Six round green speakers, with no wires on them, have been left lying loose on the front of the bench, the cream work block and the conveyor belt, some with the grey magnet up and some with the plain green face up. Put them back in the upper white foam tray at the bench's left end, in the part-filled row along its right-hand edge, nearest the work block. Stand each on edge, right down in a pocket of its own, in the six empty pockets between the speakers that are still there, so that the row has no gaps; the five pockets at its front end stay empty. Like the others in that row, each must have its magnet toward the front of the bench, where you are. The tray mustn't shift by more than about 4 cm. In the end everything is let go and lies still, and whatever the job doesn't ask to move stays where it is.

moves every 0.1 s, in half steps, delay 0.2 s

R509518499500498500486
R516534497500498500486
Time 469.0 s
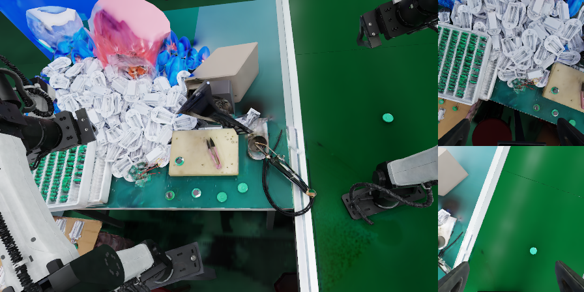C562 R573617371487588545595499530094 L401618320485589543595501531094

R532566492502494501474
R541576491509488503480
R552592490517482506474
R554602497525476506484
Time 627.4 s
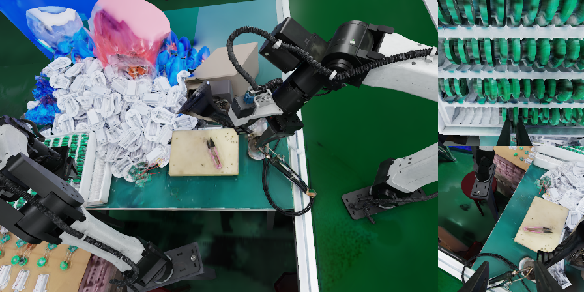C562 R499627318435572476458493591050 L368669319499600498493502600007

hold
hold
L501496496
L501492496
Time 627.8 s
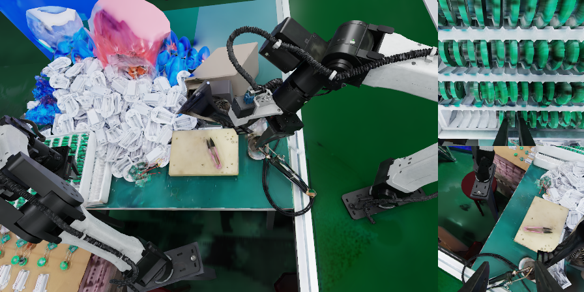C562 R499627318435572476458493591050 L367670319499600498493501600012

L501492498
L501486498501500503500
L501480498503500503500
L501470498504500506500
L500460500508500509500
L500442500508500509500
L503426499506500508500
L508400501504500508518
L517384499502500507518
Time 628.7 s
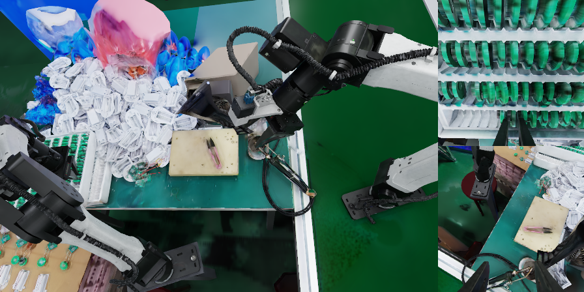C562 R499627318435572476458493591050 L367669319499600499493501600012

L525394496501500504524
L532412492497500501515
L530444485496498499508
L524462485
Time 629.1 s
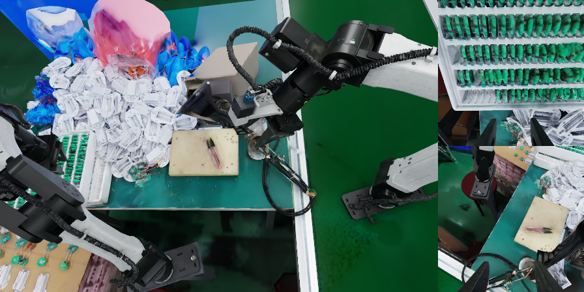C562 R499627318435572476458493591050 L365657321494600501495499600036

L519474487
L516474491
L513474494
L510474495503496503500
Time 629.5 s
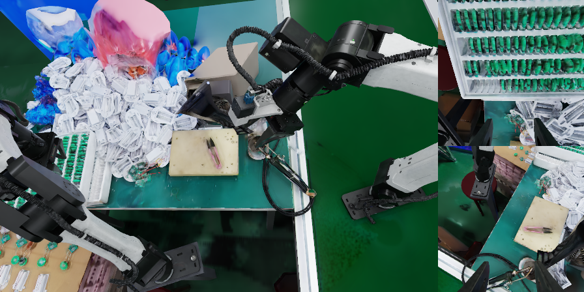C562 R499627318435572476458493591050 L368653320496600498496502600044

L509476499503496503500
L504478499505498504500
L503486499
L501496498
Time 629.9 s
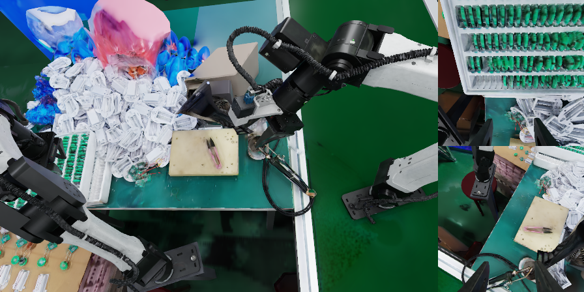C562 R499627318435572476458493591050 L369652320496600498495502600044

hold
L500506500
L500506500
L500506500
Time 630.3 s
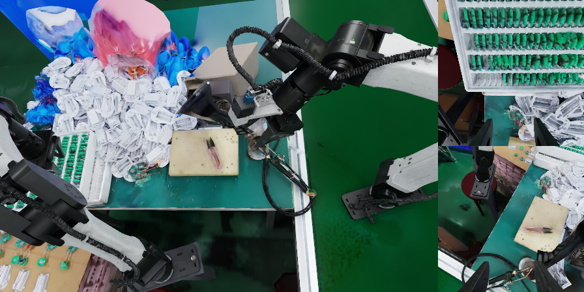C562 R499627318435572476458493591050 L369649320495600500494500600044

L500506500
L500506500
L500506500
L500506500
L500506500
L500506500
L500506500
L499504502
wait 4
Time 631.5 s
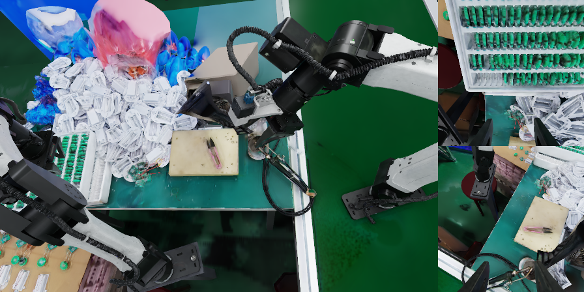C562 R499627318435572476458493591050 L369650319495600499494501600044

hold
hold
hold
hold
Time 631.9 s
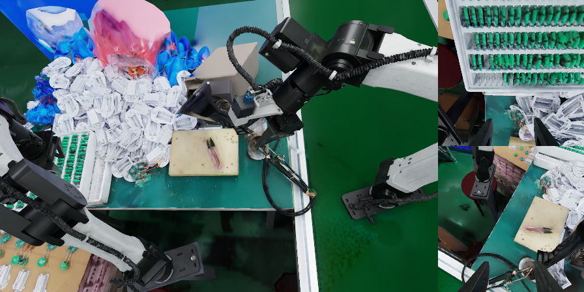C562 R499627318435572476458493591050 L369650319495600499494501600044

hold
hold
hold
hold
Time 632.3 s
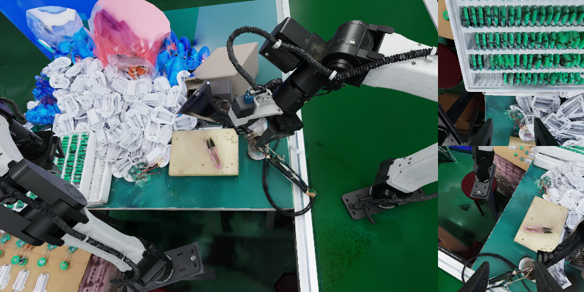C562 R499627318435572476458493591050 L369650319495600499494501600044

hold
hold
hold
hold
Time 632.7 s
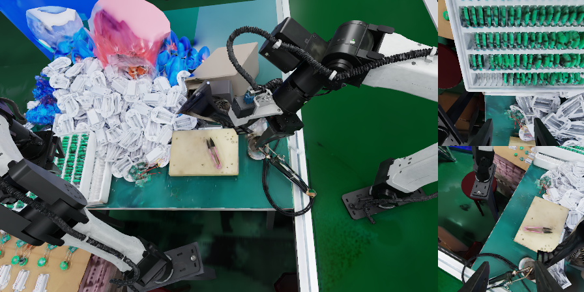C562 R499627318435572476458493591050 L369650319495600499494500600044

done
